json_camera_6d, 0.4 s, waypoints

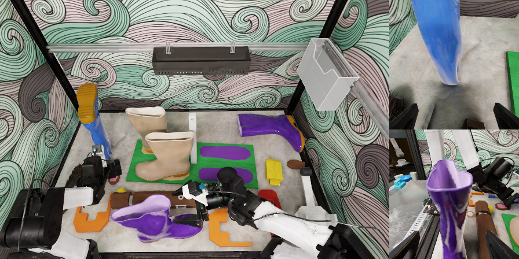R -53 239 681, -97 23 3, -15 -75 65, 84. L -385 145 960, -20 -31 93, 98 -14 16, 94. Camera 888, -1 -64 -77
{"right": {"position": [-0.053, 0.239, 0.681], "rotation": [-0.174, -0.623, -0.762, -0.154, -0.747, 0.646], "gripper": 0.084}, "left": {"position": [-0.385, 0.145, 0.960], "rotation": [-0.078, -0.942, -0.326, 0.977, -0.137, 0.161], "gripper": 0.094}}

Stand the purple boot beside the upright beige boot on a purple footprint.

{"right": {"position": [-0.056, 0.235, 0.674], "rotation": [-0.157, -0.612, -0.775, -0.154, -0.760, 0.631], "gripper": 0.085}, "left": {"position": [-0.385, 0.145, 0.960], "rotation": [-0.078, -0.942, -0.326, 0.977, -0.137, 0.161], "gripper": 0.094}}
